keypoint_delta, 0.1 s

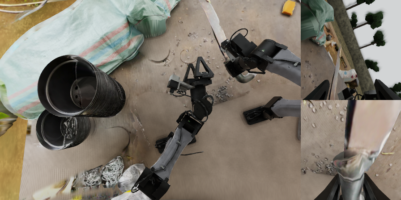R 247 802 259, -5 98 18, 85 -6 53, 37. L 66 647 229, -8 -7 99, 35 -93 -4, 77. Camera 944, -16 98 14, 99 16 0

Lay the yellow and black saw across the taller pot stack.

R513460505505491534437495502 L500500500498504500501495500
